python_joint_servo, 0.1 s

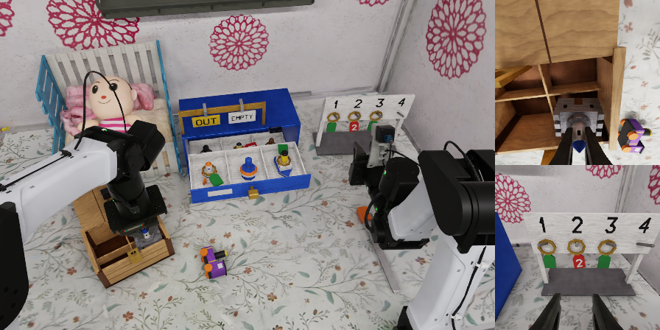R joints -9 105 25 74 -1 -1, 426 -367 114, 99 -13 -10, -13 -99 1, 33. L joints -28 109 85 -65 1 -44, 313 131 83, 2 -1 -100, 25 -97 2, 13. Camera -119 2 745, 65 -12 -76, -18 -98 0
right.servo_j([-0.153, 1.840, 0.441, 1.292, -0.025, -0.019])
right.gripper.move(0.033)
left.servo_j([-0.491, 1.905, 1.480, -1.133, 0.011, -0.765])
left.gripper.move(0.013)

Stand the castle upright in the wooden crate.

right.gripper.move(0.034)
left.servo_j([-0.491, 1.947, 1.453, -1.098, 0.019, -0.765])
left.gripper.move(0.000)
